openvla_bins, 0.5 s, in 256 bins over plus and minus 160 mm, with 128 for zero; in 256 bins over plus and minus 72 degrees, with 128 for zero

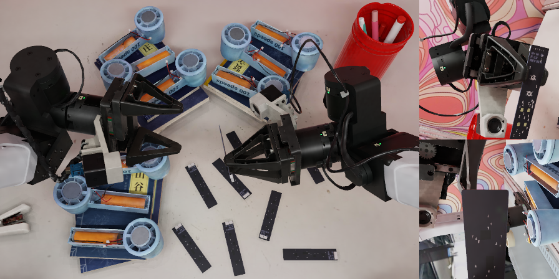R 36 34 577, -98 21 7, 17 53 83, 19. L -53 -17 563, 99 16 -6, -8 72 69, 75. Camera 711, 1 -44 -90

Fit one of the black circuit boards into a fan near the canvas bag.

117 128 126 128 126 129 0 142 131 127 142 130 127 202
